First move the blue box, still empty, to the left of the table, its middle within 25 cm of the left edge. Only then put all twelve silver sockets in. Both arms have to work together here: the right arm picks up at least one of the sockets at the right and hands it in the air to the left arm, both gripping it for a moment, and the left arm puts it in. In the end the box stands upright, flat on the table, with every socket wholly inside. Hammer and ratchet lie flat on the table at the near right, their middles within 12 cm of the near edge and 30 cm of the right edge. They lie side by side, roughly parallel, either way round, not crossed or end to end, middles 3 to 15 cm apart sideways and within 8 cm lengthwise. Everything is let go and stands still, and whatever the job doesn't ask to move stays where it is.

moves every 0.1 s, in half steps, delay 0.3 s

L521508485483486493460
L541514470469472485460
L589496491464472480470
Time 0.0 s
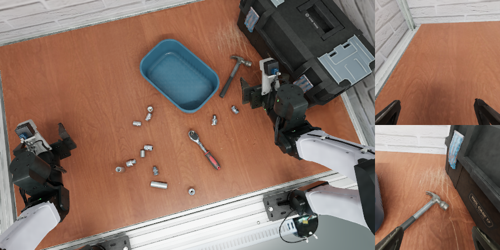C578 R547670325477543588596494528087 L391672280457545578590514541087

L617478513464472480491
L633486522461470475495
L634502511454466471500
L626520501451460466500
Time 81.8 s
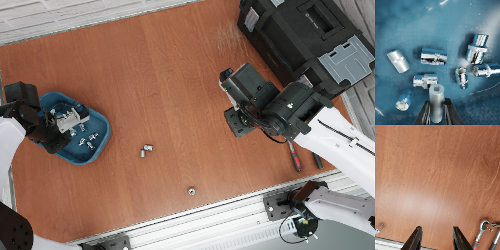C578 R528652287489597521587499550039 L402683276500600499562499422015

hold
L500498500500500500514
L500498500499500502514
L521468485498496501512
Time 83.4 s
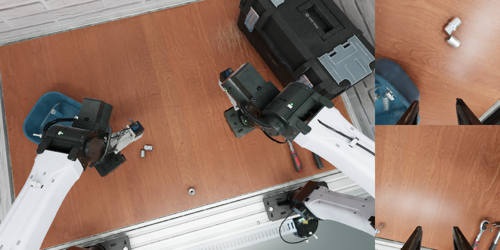C578 R528652287489597521587499550039 L447668260500600500559500419042

L645504432502486499500
L652518444505490497500
L658530454506494493500
L622556463505494495500
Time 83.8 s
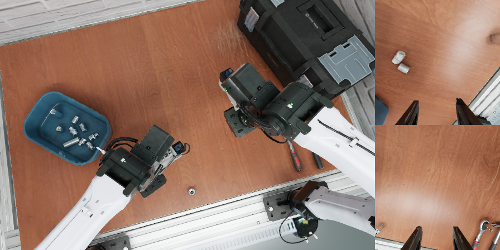C578 R528652287489597521587499550039 L476668246500600499556499417042

L586574472502494499500
L545572485504492501500
L521566491504492501500
L504552495504494501500
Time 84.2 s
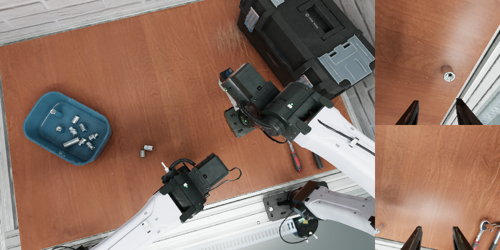C578 R528652287489597521587499550039 L496674238501600499552499415042

L498542493
L495532495503498503500
L494528492501498504500
L492522492
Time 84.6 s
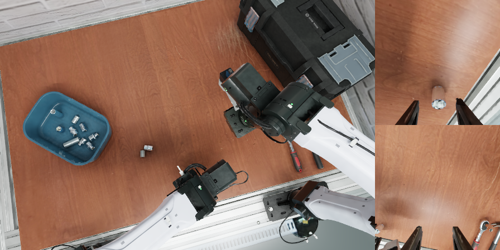C578 R528652287489597521587499550039 L500683237501600499554499416042

L490518491
L490514491
L490512491
L488512491500498506500
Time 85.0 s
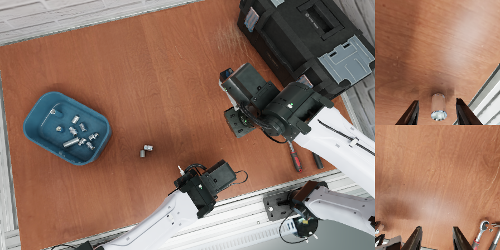C578 R528652287489597521587499550039 L500686238501600499555499416042

L490510491
L493506496
L496502499
L496500501
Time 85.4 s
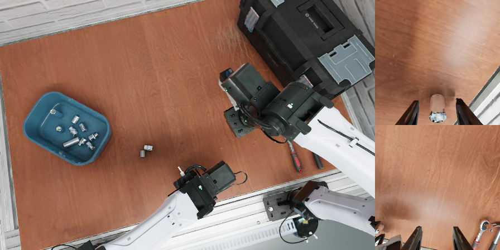C578 R528652287489597521587499550039 L500687236500600499555499416042

hold
hold
hold
hold
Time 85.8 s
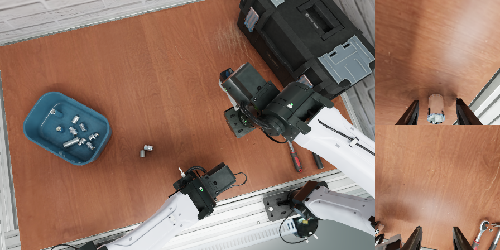C578 R528652287489597521587499550039 L499688236499600499555500417042

L500498500500500500465
L500498500500500500465
L500498500500500500482
L502500501500500500490
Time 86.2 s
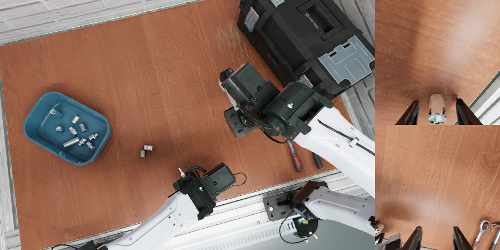C578 R528652287489597521587499550039 L499688236499600499555500417034

L500500500500500500490
L500498500500500500490
L480462497496502505490
L460426493493504511490
L450384517497500503490
L451348545505498491490
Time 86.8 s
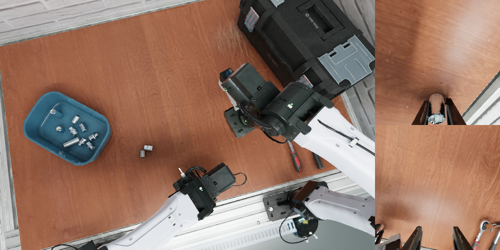C578 R528652287489597521587499550039 L499688236498600499555500417017

L422364574510490486490
L394396585509486488490
L365446584504482493490
L358472582504482495490
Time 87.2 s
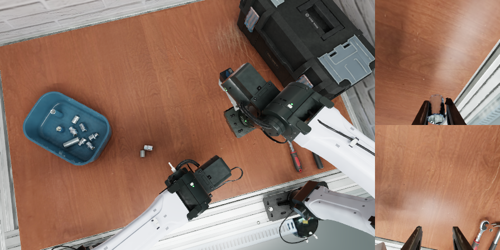C578 R528652287489597521587499550039 L492670242500600500559500419017

L359486578504482493490
L361490576506482493490
L368488582508482492490
L373486588511482489490
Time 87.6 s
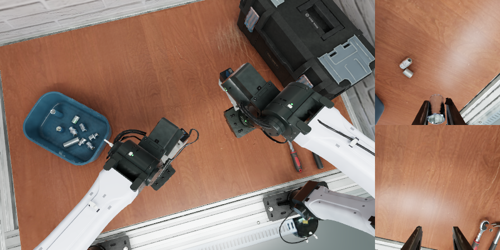C578 R528652287489597521587499550039 L468665257501600503572501431017

L376488607518482488490
L377492626523482490490
L386528620523484492490
L394558608521486493490
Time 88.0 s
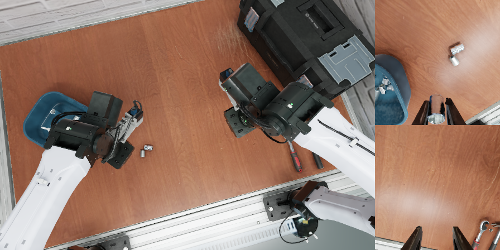C578 R528652287489597521587499550039 L444665269502600504584500445017

L426584573512494493490
L451594549508498494490
L478574529508502494490
L493556519506504493490
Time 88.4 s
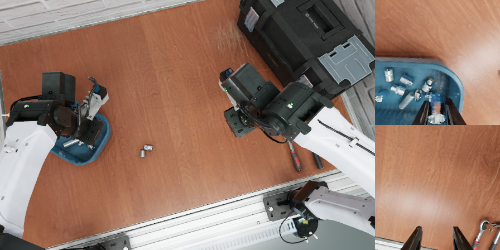C578 R528652287489597521587499550039 L425674282503600508590501457017

L497528518506504493490
L501510519508504494490
L500502516507502496490
L499500512505502495490
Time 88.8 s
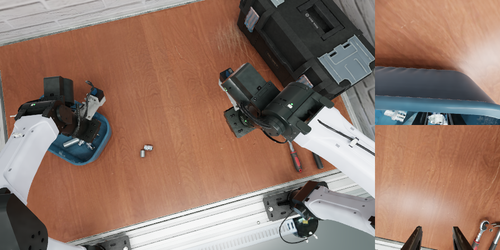C578 R528652287489597521587499550039 L422685284503600507590500457017

L500500508505502495490
L500500508504502495490
L500500506
hold
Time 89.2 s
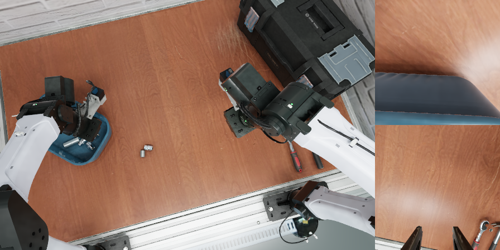C578 R528652287489597521587499550039 L422685285504600509590501457017

hold
hold
hold
hold
